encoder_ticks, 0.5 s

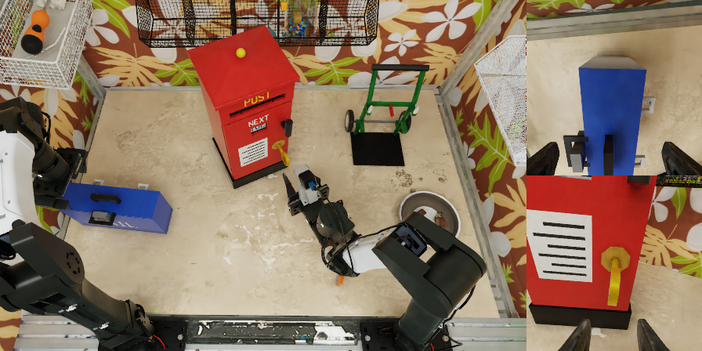R joints 40 106 29 75 15 -5, 365 -50 129, 90 43 -6, 43 -90 9, 40. L joints 26 103 100 -84 -4 -59, 303 460 180, 1 9 -100, 99 -10 0, 92. Camera -5 10 855, 45 2 -89, 1 -100 -2
2506,3252,2373,2898,2218,1997,40,2341,3216,3181,1097,2001,1381,92

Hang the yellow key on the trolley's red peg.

2381,3245,2328,3027,1929,1695,70,2341,3216,3181,1097,2001,1381,92
